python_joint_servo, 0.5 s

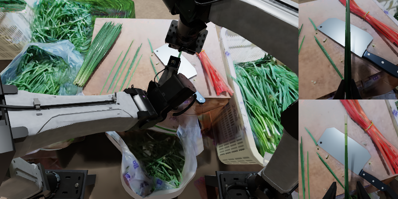R joints 34 117 109 -66 16 52, 408 -96 157, 38 -8 -92, -34 -94 -6, 33. L joints -60 108 64 -4 -30 -29, 305 -54 81, 72 -25 -65, -34 -94 -1, 11. Camera 40 11 561, 41 0 -91, 1 -100 0
right.servo_j([0.591, 2.049, 1.909, -1.146, 0.287, 0.904])
right.gripper.move(0.033)
left.servo_j([-1.051, 1.888, 1.111, -0.065, -0.521, -0.498])
left.gripper.move(0.011)

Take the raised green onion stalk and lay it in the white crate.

right.gripper.move(0.032)
left.servo_j([-1.052, 1.881, 1.110, -0.068, -0.518, -0.502])
left.gripper.move(0.008)
